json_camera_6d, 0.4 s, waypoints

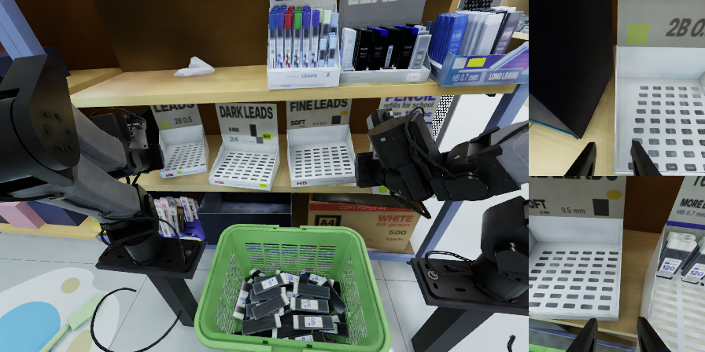R 235 -33 531, 1 -24 97, 99 -12 -4, 39. L -320 -55 667, -10 -16 98, 98 -17 7, 34. Camera 405, -8 -79 -61
{"right": {"position": [0.235, -0.033, 0.531], "rotation": [-0.124, -0.964, -0.236, 0.992, -0.117, -0.044], "gripper": 0.039}, "left": {"position": [-0.320, -0.055, 0.667], "rotation": [-0.156, -0.973, -0.172, 0.983, -0.170, 0.071], "gripper": 0.034}}

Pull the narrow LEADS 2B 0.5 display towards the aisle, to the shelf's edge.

{"right": {"position": [0.237, -0.032, 0.534], "rotation": [-0.098, -0.967, -0.237, 0.995, -0.086, -0.058], "gripper": 0.038}, "left": {"position": [-0.321, -0.059, 0.666], "rotation": [-0.155, -0.972, -0.177, 0.983, -0.169, 0.069], "gripper": 0.035}}
